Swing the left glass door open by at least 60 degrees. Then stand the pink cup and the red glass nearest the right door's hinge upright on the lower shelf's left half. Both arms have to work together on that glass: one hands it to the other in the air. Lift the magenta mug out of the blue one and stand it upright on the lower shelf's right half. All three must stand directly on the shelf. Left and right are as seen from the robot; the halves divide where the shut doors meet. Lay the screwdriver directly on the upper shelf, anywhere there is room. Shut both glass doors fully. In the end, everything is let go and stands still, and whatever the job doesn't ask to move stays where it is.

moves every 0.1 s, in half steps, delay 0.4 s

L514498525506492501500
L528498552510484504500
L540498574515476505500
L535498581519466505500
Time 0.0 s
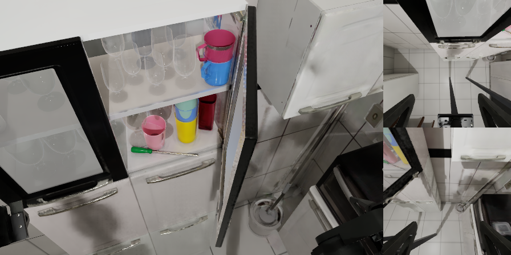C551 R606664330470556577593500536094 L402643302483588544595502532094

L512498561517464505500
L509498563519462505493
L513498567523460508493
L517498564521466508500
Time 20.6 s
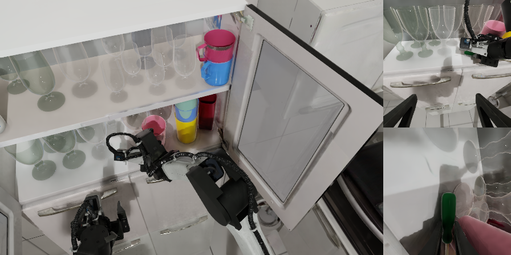C551 R457712394464569563503433574018 L435691333478536591597501523087

R510508500498502498494
R510508500496502497504
R510508500
R509496497
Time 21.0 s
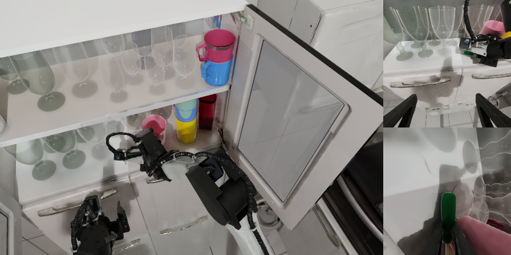C551 R457712395464568563504433574017 L435691333478536591597501523087

R509484495
R510470488
R513458482
R514442466
R517426448
R514412429
R508400420505502505500
R493406436506500509500
R480404438508498510500
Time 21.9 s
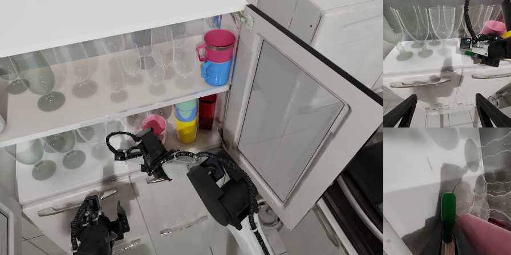C551 R459712393466571562502435576017 L435691333478536591597501523087

R480402442509498508500
R483402434509498508500
R473390434511496508500
R470382438513494508500
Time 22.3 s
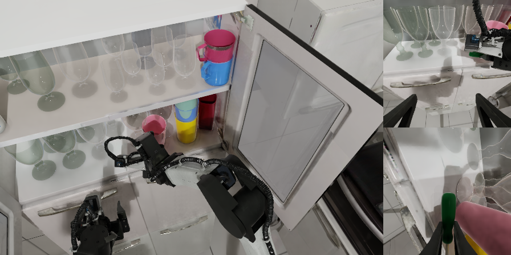C551 R461705384466572560499436577017 L435691333478536591597501523087

R468380442513494506500
R475394457511496506500
R470382464515496509500
R467370468516494511500
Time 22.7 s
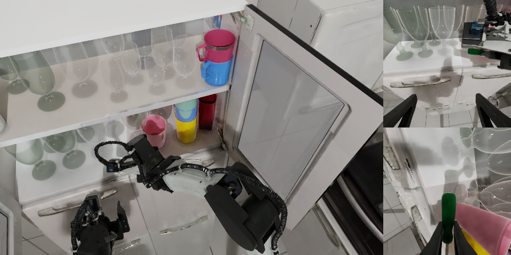C551 R458697377465571561497434575017 L435691333478536591597501523087

R462356463520492512500
R467366468518492511500
R467362470520490512500
R468364472521490510500
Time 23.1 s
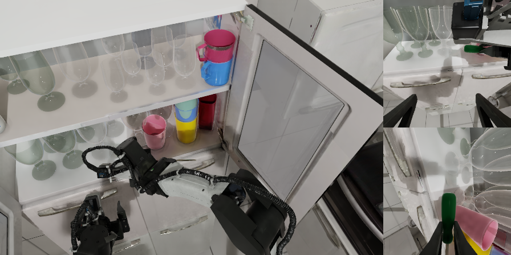C551 R454691370464571560492433574017 L435691333478536591597501523087

R463356469521488508500
R469368470519490509500
R471368470521490510500
R475374471519490507500
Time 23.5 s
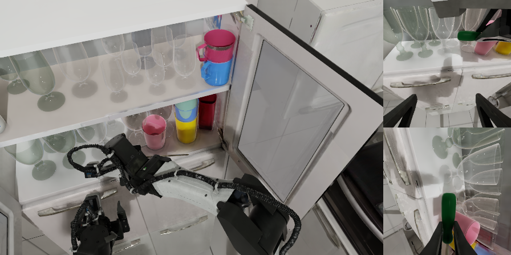C551 R448679366460568562489430570017 L435691333478536591597501523087

R469364470521488508500
R472376473519490509500
R470388474519490507500
R469400478520490503500
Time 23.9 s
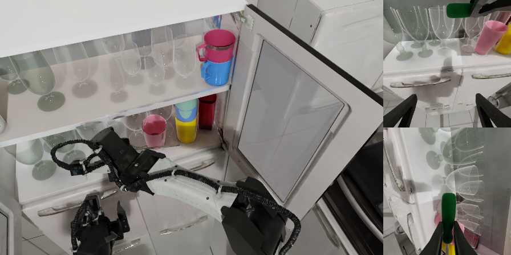C551 R443668365456564563487426566017 L435691333478536591597501523087

R461390481522490504500
R471414483517492505500
R474422487516492503500 L516498525504500501500
R475428492516492503500 L534496549506502501500
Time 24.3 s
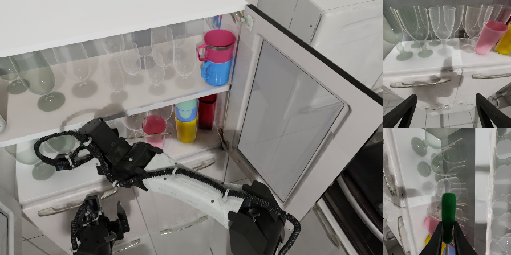C551 R437652363451557565485420559017 L435691333478536591597501523087

R464414498517490505500 L547498569510502504500
R475426492515492505500 L554498572511502504500
R486446485511494504500 L551496570515500505500
R498466479506496503500 L548492571520498503500
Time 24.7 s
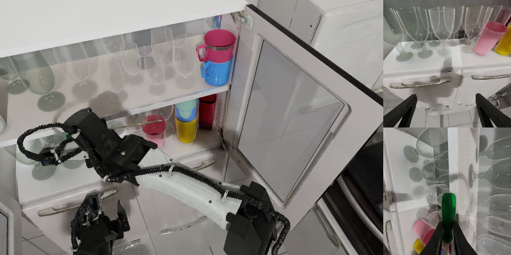C551 R433643363447552567484417553017 L435690333478536591597500523087

R498470479506498503500 L532494550516496503500
R495468481505498505500 L534496549515496505500
R495466481505498507500 L538498551517496505500
R497466483505498507500 L551504566517496505500
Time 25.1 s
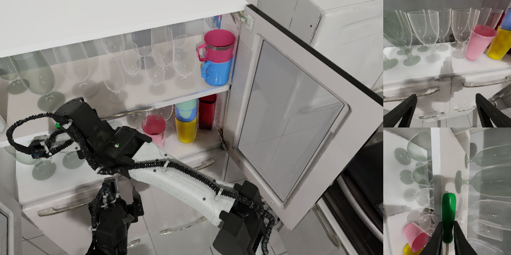C551 R428636365445548568483414547017 L444691346483532593598500518087

R500468490505500507500 L537508545513496506500
R505468497505500507500 L535506545513496506500
R506470499503500507500 L538508547515496507500
R506474499503500507500 L552514562517498507500
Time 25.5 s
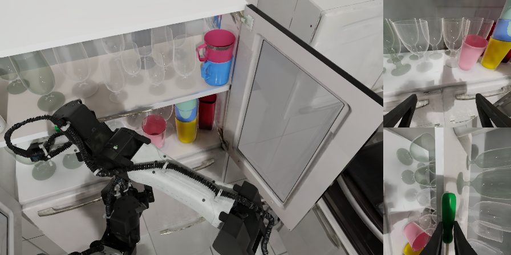C551 R428636363445549568481414547017 L451690356484525595598499517087

R506474499503500505500 L541518542511498506500
R506478499 L537518541511496506500
R506480499 L533516542513496506500
R504484499 L538520547513496506500
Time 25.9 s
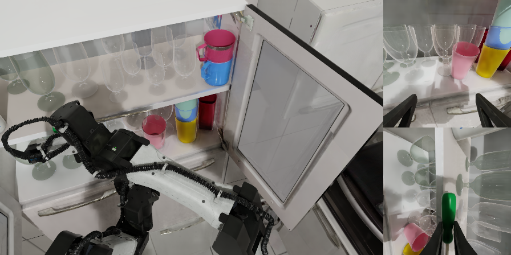C551 R427636362445548568481413546017 L457689364484519597599499517087

R502490500 L536528537509498506500
L521528530505496505500
R500504502 L508526526503496505500
R500508502 L500526522501496506500
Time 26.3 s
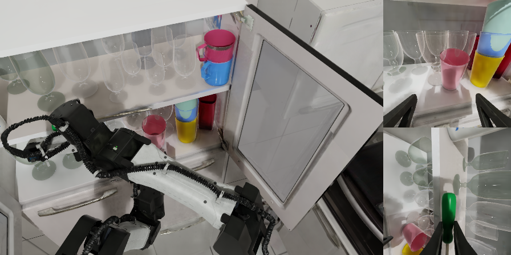C551 R428633362444547568483413546017 L465689375485511598599498516087

R500508502 L495532517499496506500
R500508502 L497534516497496506500
R498506500 L493538515495496505500
R498506500 L491540517495496505500
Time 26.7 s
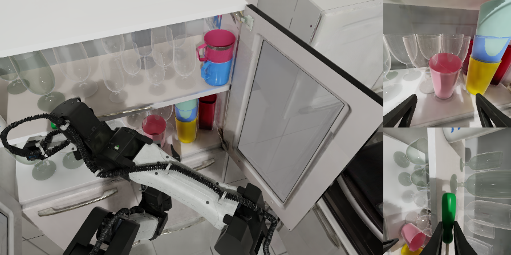C551 R428632362443546569483412545017 L469689381485506599599498515087

R498506500 L489544516493498507500
R500506502 L492548513491498506500
R500506502 L495552505489498506500
R500506500 L498552502489498506500
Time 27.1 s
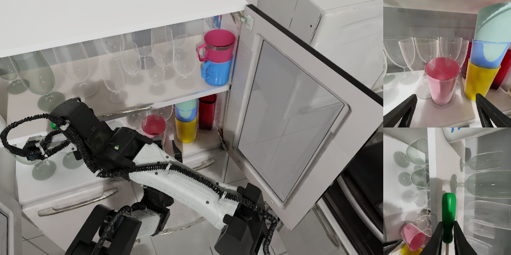C551 R428632362443546569483412545017 L470687384485504599599497515087

R498506500 L498554500488500508500
R498506500 L498556500488500508500
R500506500 L498556500488500508500
R500506500 L498548500491500506500
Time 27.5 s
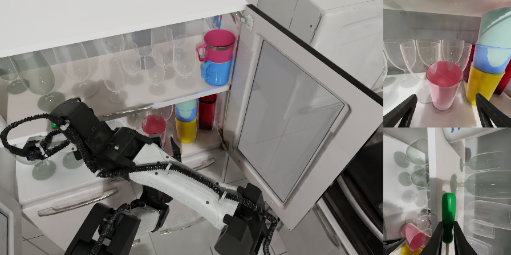C551 R428632362443546569483412545017 L469686386484502599599496516087

R500506502 L498526498493500503500
R500506500 L498506498
R498506500
R498506500
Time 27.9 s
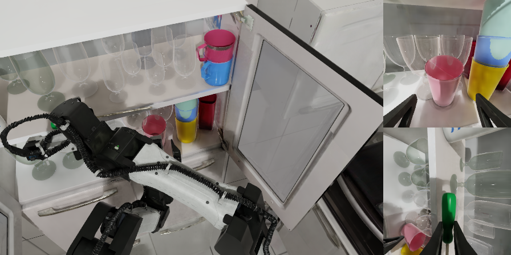C551 R428632362443546569483412545017 L469691386484505599599499516087

R500506502
R500506502
R500506500
R494508521 L497498518500488500500
R489510541 L493498537500476500500
R484512558500498498500 L492498556502474498500
R477520571 L486512558500474500500
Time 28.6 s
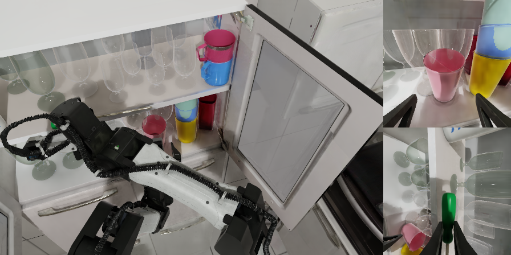C551 R428632362443546569483412545017 L468693385484507598599500516087

R477536559499496494500 L481528551494480501500
R476548543497494491500 L477530549491486503500
R480554523495492493500 L473526540494490501500
R479550515497492495500 L477520537496492501500
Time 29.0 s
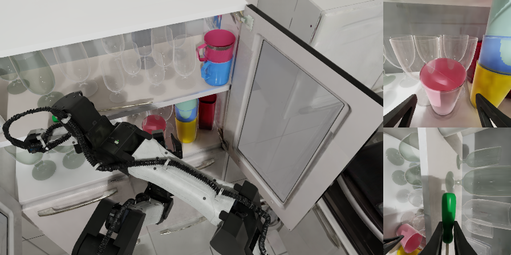C551 R428630368444544571485411543017 L468690392477504597597499523087

R484536509496494499500 L488520522
R484530507498494500500 L498520512
R486518508 L504518503
R487514506 L504516503
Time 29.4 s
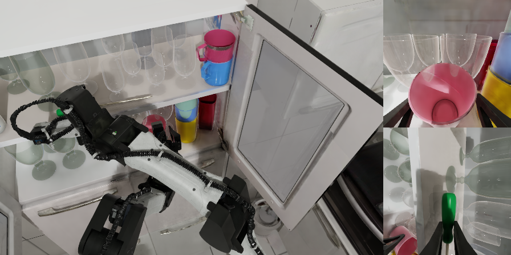C551 R426635375446545571483412543017 L466691400472505596596500528087

R489512506 L504516503
R491512506 L504514503
R491512505498496500514 L502512502498500500494
R493514505498498500513 L502508500498500500494
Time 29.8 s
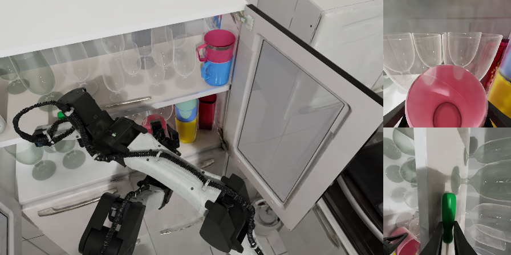C551 R426638375446546570482412543017 L464692401471506595596500529087

R491514503498498500508 L502500500500500498488
R494516501 L502498500502500498488
R496516501 L502498500502500498488
R500512500 L500498500500500498488
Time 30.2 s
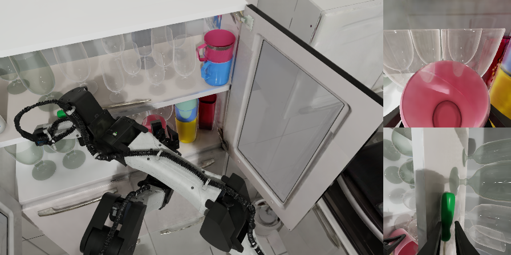C551 R425637375444545570482411543025 L464694402471507595596501529083

R500512500 L500498500500498498494
R502512500 L500498500500498500494
R502512500 L504482487500500500494
R502512498 L504466474500498498504
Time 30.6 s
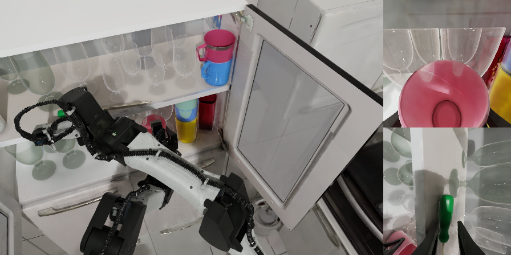C551 R424638376443544569483411543029 L465694402471507595596501529075

R507502493 L505458446
R514492488 L508448420
R516490489 L510446429
R526480478 L508436428507500497500
R538472470 L501428423509500495500
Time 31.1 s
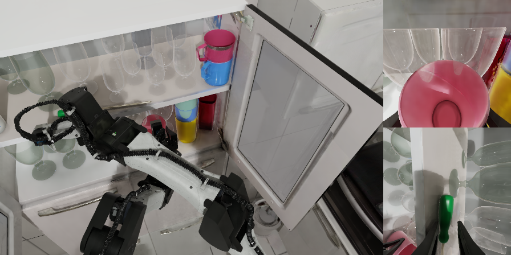C551 R424638376443544569483411543029 L464694402470507595596501530075

R538470468 L496424430511498494500
R548462460 L475428437514498492500
R553452452 L455434441514498490500
R560448448 L440446439510498490500
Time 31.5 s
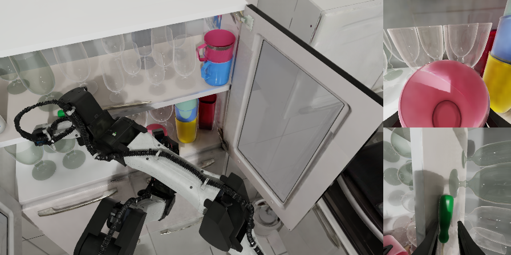C551 R424638376443544569483411543029 L466694390470512595595505529075

R566442447500502502500 L428444449510498488500
R569438445501504506500 L418440457513500486500
R571432443502504511500 L417442461513502486500
R566442459500510520500 L421448464510504488500
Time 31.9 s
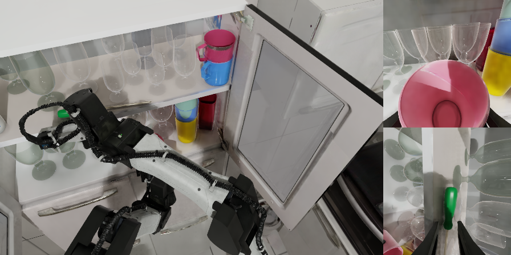C551 R429638373444547568480413544029 L463692380470515594595507530075

R561454478497516528500 L427450467510506488500
R553466497498520536500 L429452467510506490500
R551470509499524542500 L428456469510508490500
R558466518500526547500 L428458471510508490500
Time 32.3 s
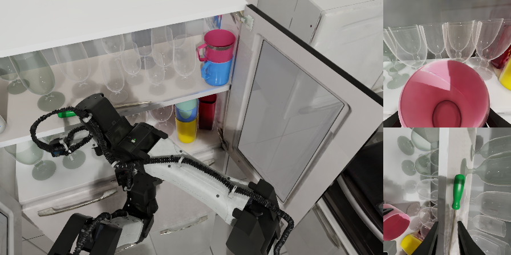C551 R436638368446551567477414546029 L450692374465518592594506534075

R557454520502526549500 L430458473510508490500
R558444518503526553505 L428458481510508492500
R556446516504526556505 L429458490510508492500
R554452514505526554500 L430462494509508494500
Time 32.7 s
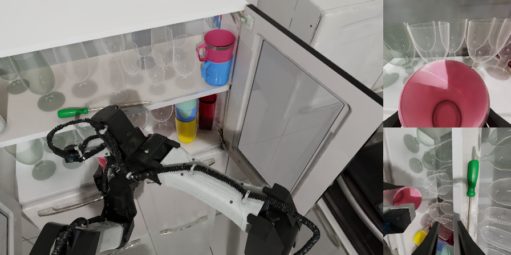C551 R445646366448553567485417553029 L434692368464522591593504536075

R558460514504528556505 L461464493507510495500
R564464519504530560505 L491464494509512497500
R554456516507526554500 L513462496509512497500
R555454520508526556500 L517460495508512499500
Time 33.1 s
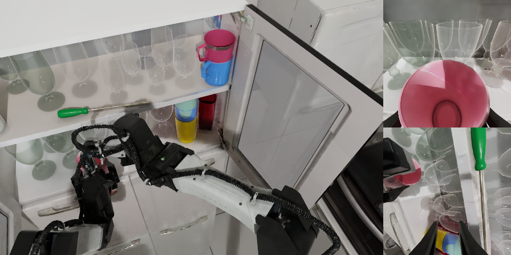C551 R452651369450549571501418557033 L421691367463523590592501538075

R557456520510528559500 L515460495510510500500
R554452518511526553500 L513458494510508500500
R553456523511526553508 L509464494508506499500
R554458530512526557508 L505478495506504501500
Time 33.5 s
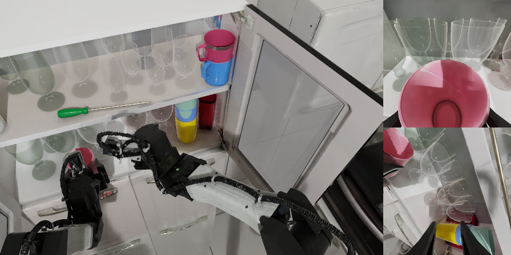C551 R462660372452545575522423560037 L413692367463525590592499538075

R552460529511526553505 L503492496
R553468534511526553505 L502502498
R546470537511526553505
R544482536510524548500
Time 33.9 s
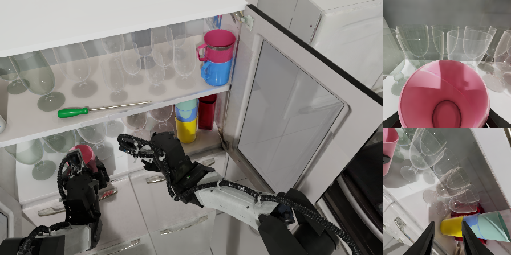C551 R469666374454541579538429559041 L415688366466522591593498536075

R548500539508524548505
R550506537508524548500
R547502535508522546500
R547500535510522546500
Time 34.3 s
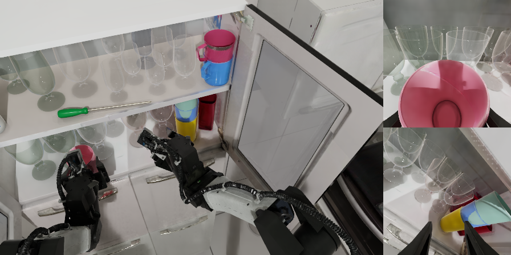C551 R479671380459532585560438552049 L415687366467522592594497534075

R549498535512524549500
R547498531512522547500
R552504529512524547500
R554502530512524549500
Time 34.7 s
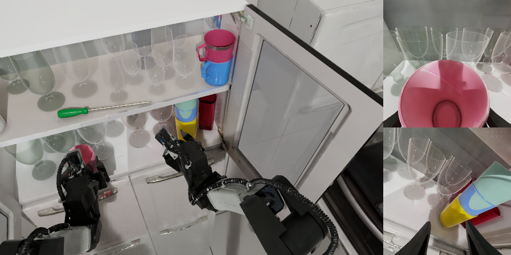C551 R487680385465529589574449545053 L415687366467521592594497534075

R552500529512524547500
R556502528514524547500
R558504526514524547500
R557504524515524543500
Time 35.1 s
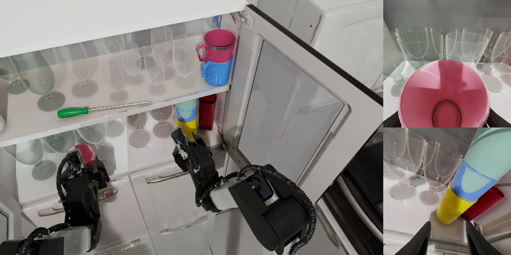C551 R495689390471525592585462537053 L415687366467521592594497534075

R556504528515524543500
R549496533515522541500
R545492534516522537500
R533478532517518531500
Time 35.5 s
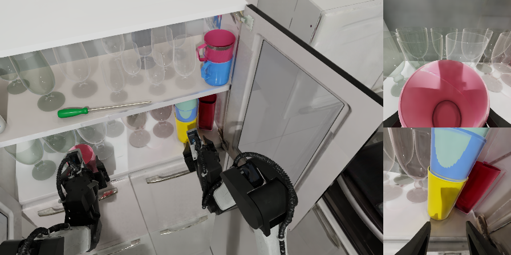C551 R502696394476522595593476529053 L415687366467521592594497534075

R515458539520514524500
R505450543519510520500
R502450545518508515500
R503458539514508511500
